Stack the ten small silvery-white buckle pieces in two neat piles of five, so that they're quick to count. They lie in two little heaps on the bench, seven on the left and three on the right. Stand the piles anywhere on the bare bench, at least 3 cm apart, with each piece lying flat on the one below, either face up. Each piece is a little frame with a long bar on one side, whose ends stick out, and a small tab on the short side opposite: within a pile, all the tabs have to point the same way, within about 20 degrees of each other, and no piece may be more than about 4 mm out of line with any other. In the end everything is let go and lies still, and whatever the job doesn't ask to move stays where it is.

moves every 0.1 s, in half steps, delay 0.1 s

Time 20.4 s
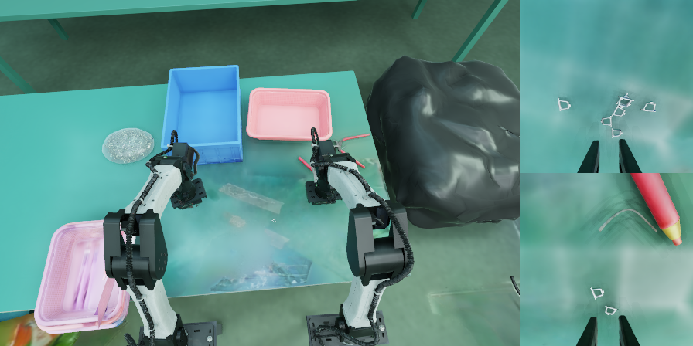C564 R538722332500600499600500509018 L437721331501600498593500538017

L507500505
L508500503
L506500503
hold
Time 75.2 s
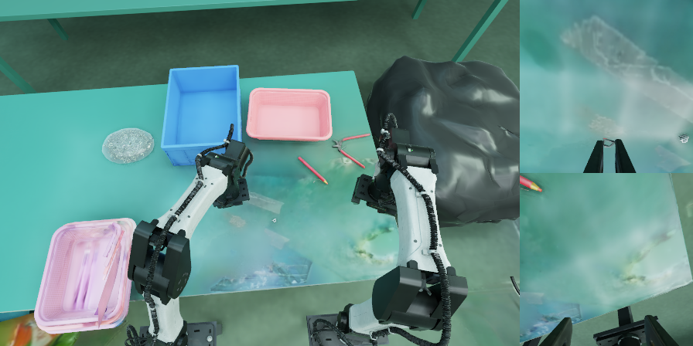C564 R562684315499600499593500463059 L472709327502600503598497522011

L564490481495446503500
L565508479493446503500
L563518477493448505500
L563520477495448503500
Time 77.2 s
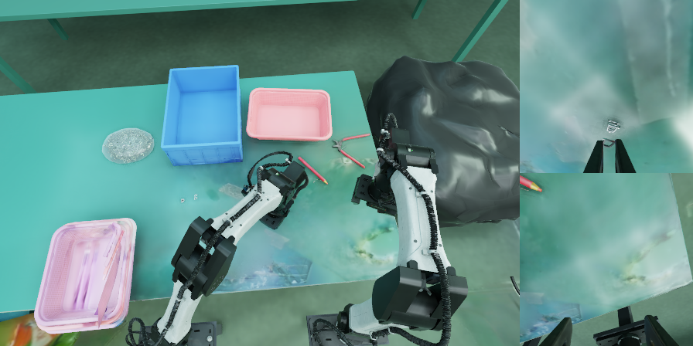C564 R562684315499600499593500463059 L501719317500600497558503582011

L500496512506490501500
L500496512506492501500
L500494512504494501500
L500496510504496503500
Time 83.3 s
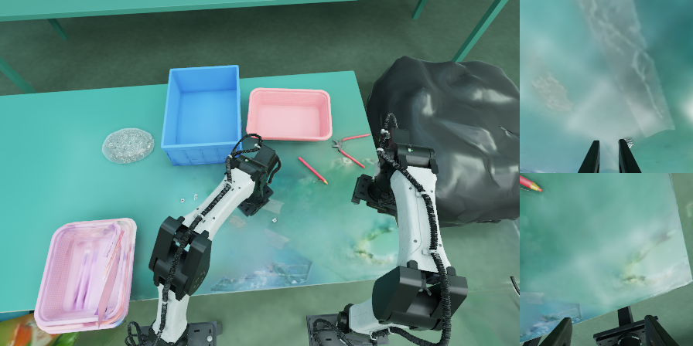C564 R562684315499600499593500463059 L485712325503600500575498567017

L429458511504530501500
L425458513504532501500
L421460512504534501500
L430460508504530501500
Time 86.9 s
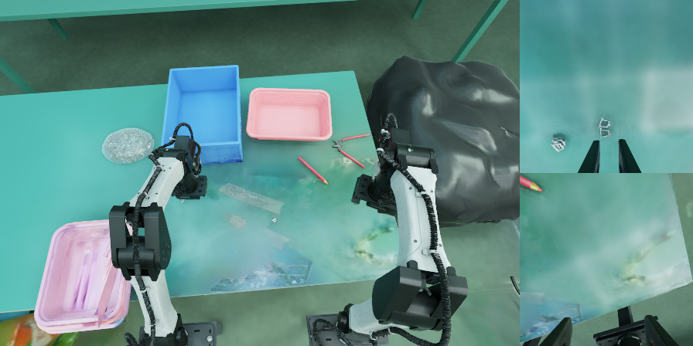C564 R562684315499600499593500463059 L437722338501600498600499499017

L500502500
L498506500
L496510497
L496512497
L497514495
L496512497
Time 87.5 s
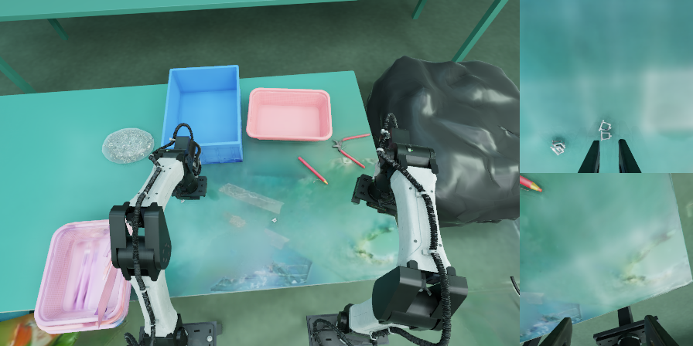C564 R562684315499600499593500463059 L437722338501600499600499499017

L497512495
L497512495
L499510496
L499510496
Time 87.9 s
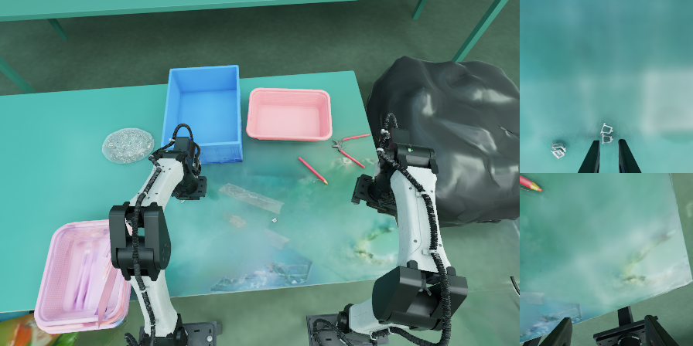C564 R562684315499600499593500463059 L437723338501600500600499499017

L499508494
L499508494
L499508494
L498504498
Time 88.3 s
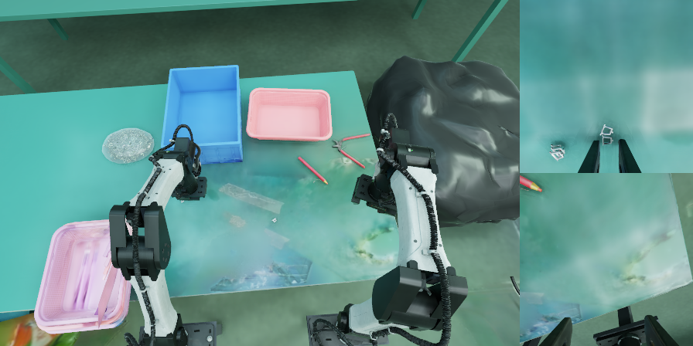C564 R562684315499600499593500463059 L437724337501600499600499499016

hold
hold
hold
hold
L500498500500500500491
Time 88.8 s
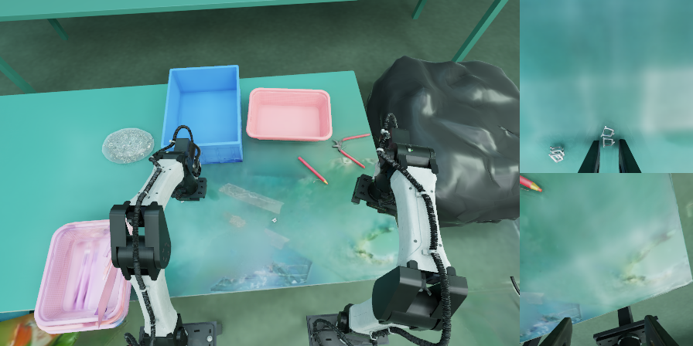C564 R562684315499600499593500463059 L437724337501600498600499499016

L502500500500500500491
hold
hold
hold
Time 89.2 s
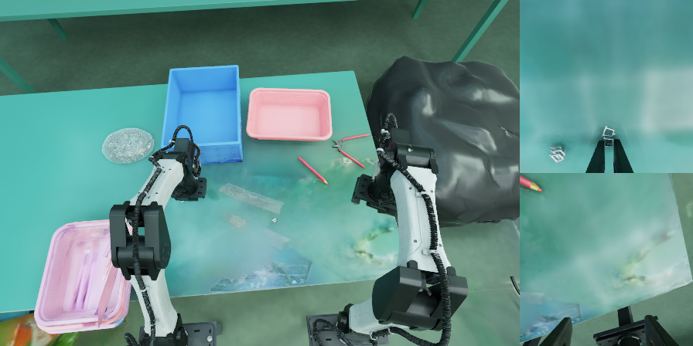C564 R562684315499600499593500463059 L437724337501600498600499499008

hold
L503478505506502499500
L502456511511502498500
L504442513514500499500
L503428517519500497500
L498426514517494497500
L492428509513486498500
L478440500509480497500
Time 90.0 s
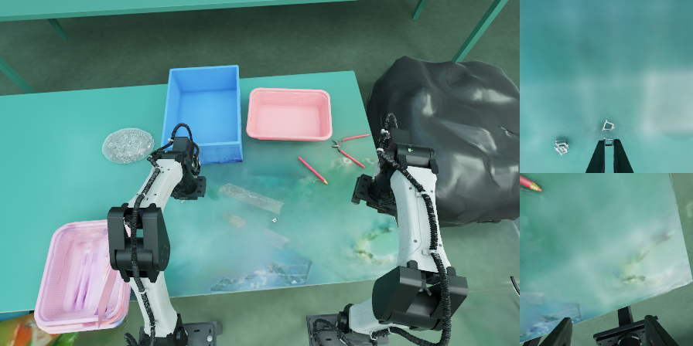C564 R562684315499600499593500463059 L436722338501600501600499499008

L467446492502474498500
L460448487502472498500
L462448485500472498500
L475448489502478498500
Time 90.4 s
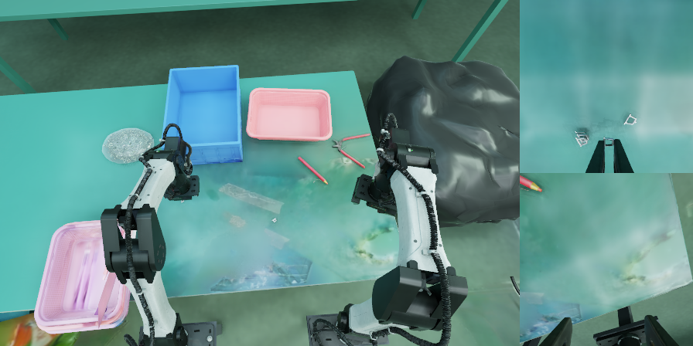C564 R562684315499600499593500463059 L431721337501600500600499508008

L481452491502478498500
L485454493502476498500
L489454496504480499500
L494460499504480501500
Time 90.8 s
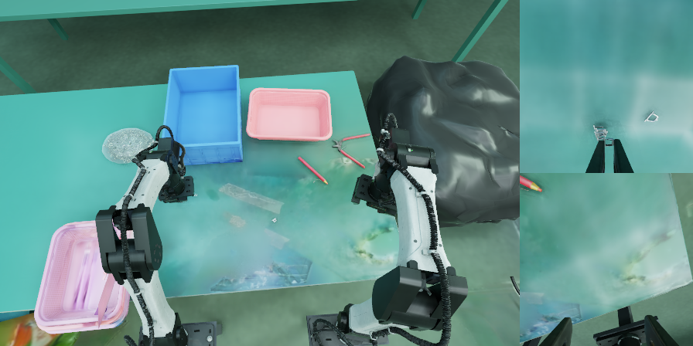C564 R562684315499600499593500463059 L428721335501600497599500517008

L500466500504482501500
L502472500504482501500
L502474500502482500500
L502478500502480500500
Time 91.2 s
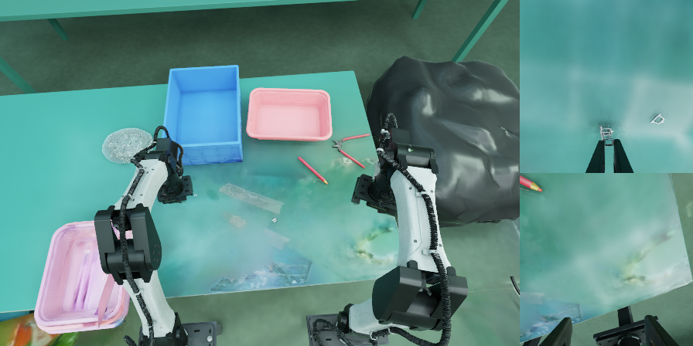C564 R562684315499600499593500463059 L427721335501600497597500523008

L502482500504476501500
L502484500504480501500
L502482500502484500500
L502482500502490500500
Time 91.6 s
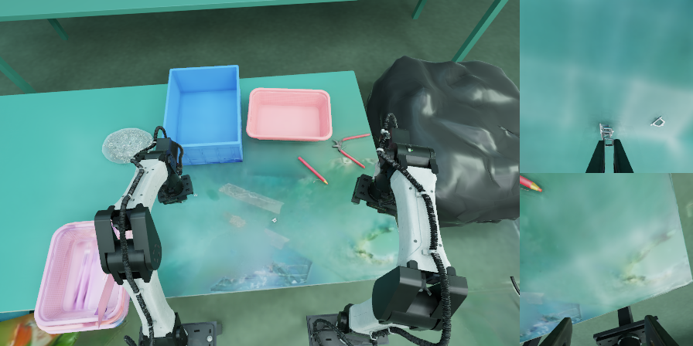C564 R562684315499600499593500463059 L427721335501600497595500530008

L502482500504492501500
L502482500502494500500
L502484500502494500500
L500484500
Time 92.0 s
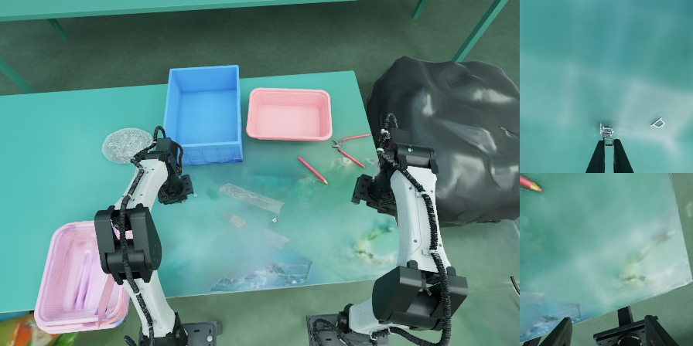C564 R562684315499600499593500463059 L427721335501600497595500533008

L500484500
L500484500
L500484500
L500484500
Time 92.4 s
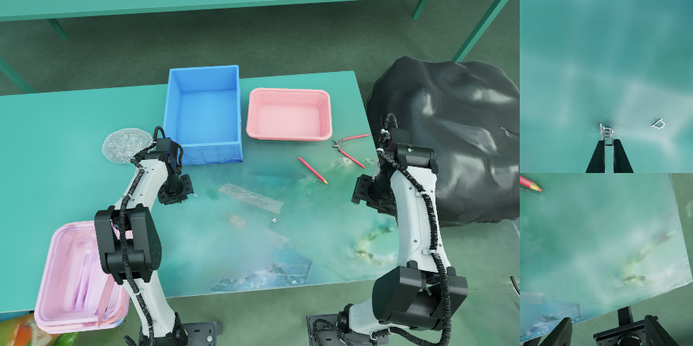C564 R562684315499600499593500463059 L427721335501600497594500534008

L500486502
L500488502
L499492504
L499496504
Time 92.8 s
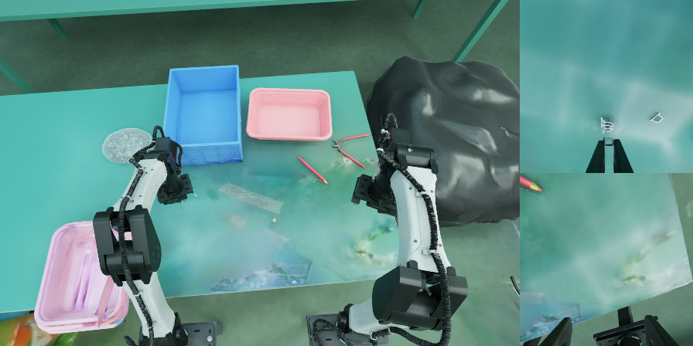C564 R562684315499600499593500463059 L427719335501600497594500534008

hold
hold
hold
hold
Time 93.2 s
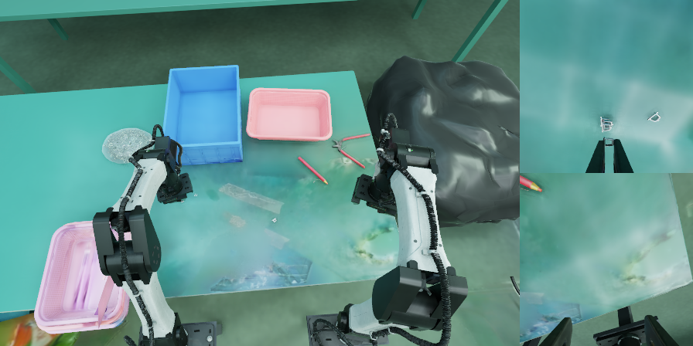C564 R562684315499600499593500463059 L427719335501600498594500534008

L498506500
L498508500
L498512500
L498516500500500500500
L498518500
L498522500
L500524500
L498524500
L498524500
L498524500
L498524500
L498524500
L498522500
L500516500
L500512500
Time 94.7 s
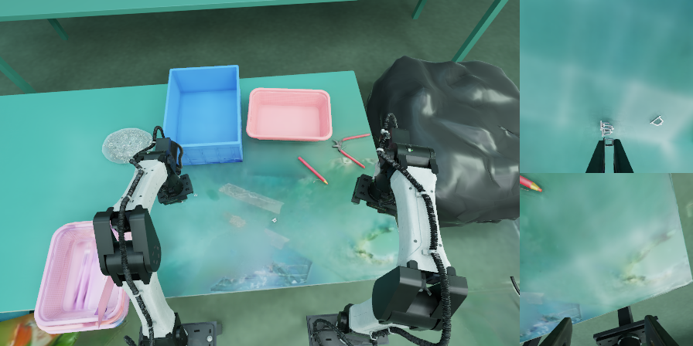C564 R562684315499600499593500463060 L427720335501600498594500534008

L500510500
L500508498
L501508496
L499508496
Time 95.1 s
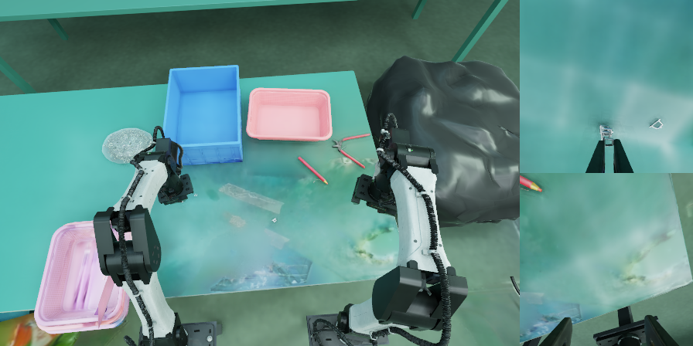C564 R562684315499600499593500463060 L427721335501600499594500534008

L499508496
L498506498
L500506498
L500506498
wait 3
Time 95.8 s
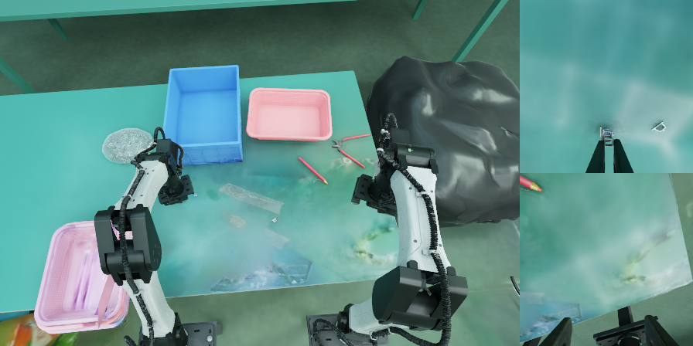C564 R562684315499600499593500463060 L427722335501600498594500534008

hold
L500498500500500500518
L500498500500500500518
L500498500500500500511
hold
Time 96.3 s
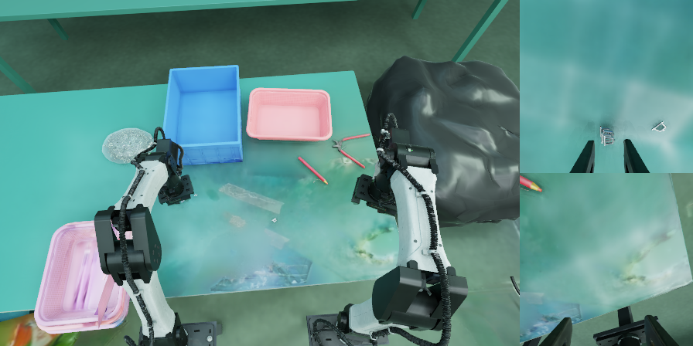C564 R562684315499600499593500463060 L427722335501600498594500534025

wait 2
L499478504506500499500
L501456508513500498500
L500442512516500499500
L499428514520500500500
L507438516518488499500
L513454517513476498500
L527476519505466497493
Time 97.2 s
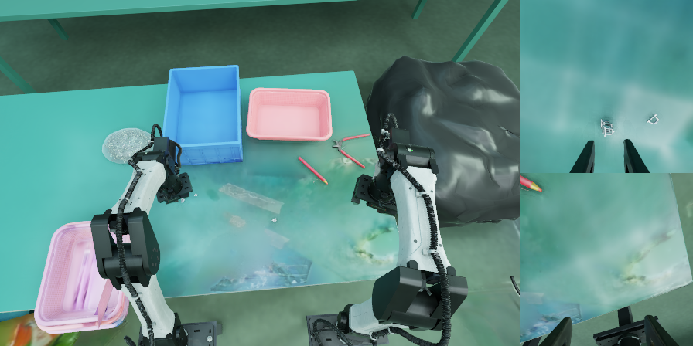C564 R562684315499600499593500463060 L426718336500600502593499537025

L538486523503462496493
L537488521500472498500
L540500513496472497500
L535504508492472497500
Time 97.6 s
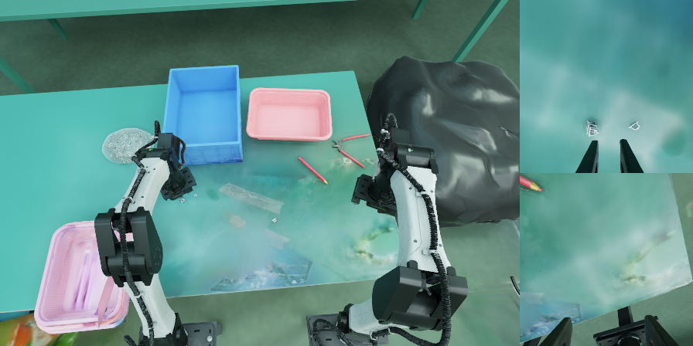C564 R562684315499600499593500463060 L430717339500600504587498550019

L533502508492472499500
L529502507494474499500
L526502503494476499500
L522502500494478499500
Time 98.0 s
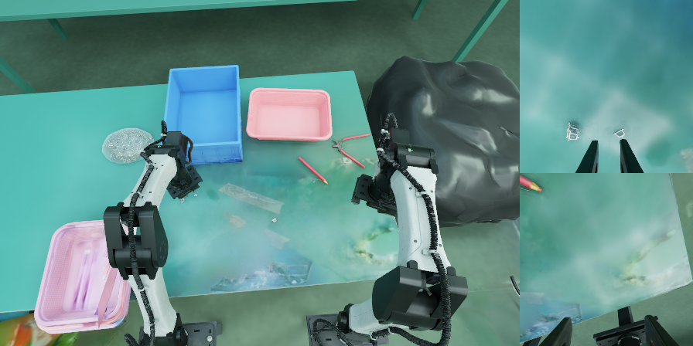C564 R562684315499600499593500463060 L433720341501600502580499560019

L520504502494478499500
L518500501496484499500
L514500499496478499500
L513500498498472500500
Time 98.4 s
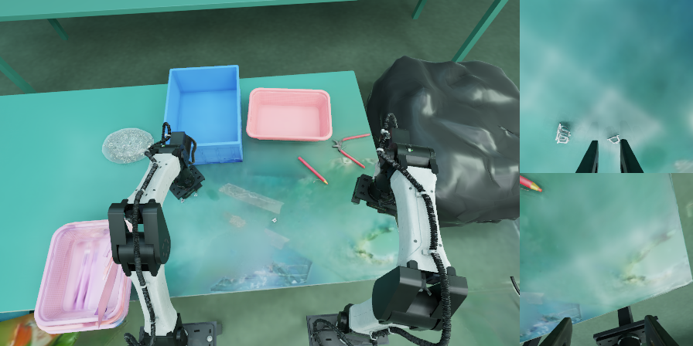C564 R562684315499600499593500463060 L434722341501600500573500568019

L513498498498476500500
L513498498498484500500
L512498500498492500500
L512498500
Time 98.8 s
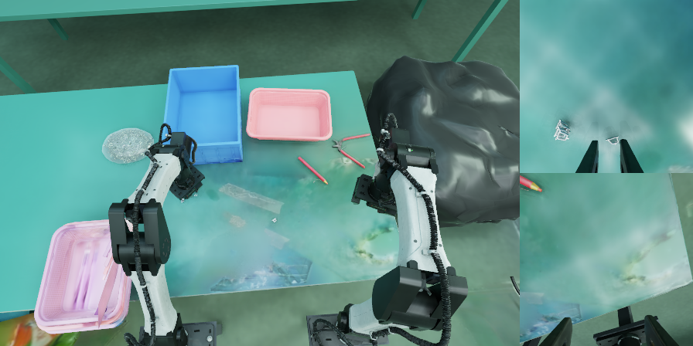C564 R562684315499600499593500463060 L434722341501600500566500575019

L512496500
L510494500
L506492499
L500494498
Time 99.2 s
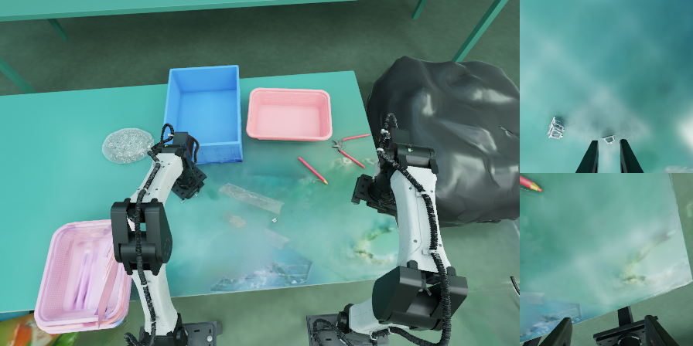C564 R562684315499600499593500463060 L436722341501600499565500576019

L500496498
hold
hold
hold
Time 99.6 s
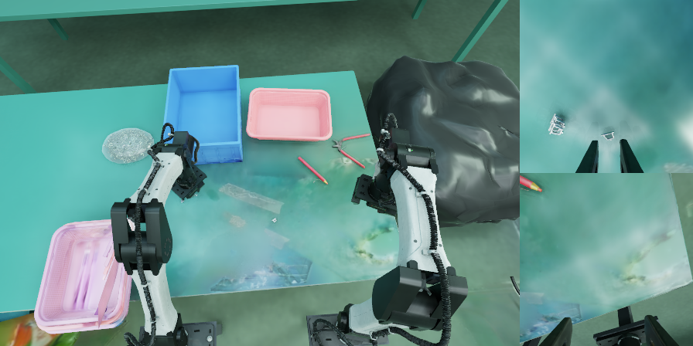C564 R562684315499600499593500463060 L436722341501600499565501576019

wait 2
L500486502504500499500
L501472506508500499500
L494452497506510499508
L490432488506520499508
L477432484506528499505
L464436483508534499500
